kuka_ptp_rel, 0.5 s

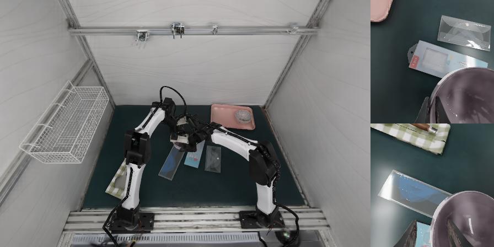R joints 42 114 94 -39 -25 -43, 327 75 131, 6 62 -78, 100 0 8, 39. L joints -17 134 123 -70 37 68, 435 59 118, -6 -62 -78, -100 0 7, 8. Camera -125 60 886, 63 -1 -77, -1 -100 0

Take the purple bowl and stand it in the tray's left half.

R: PTP_REL {A1 -0.02, A2 -0.15, A3 -0.03, A4 -0.05, A5 -0.02, A6 -0.02}
R: GRIP(39.4)
L: GRIP(0.0)
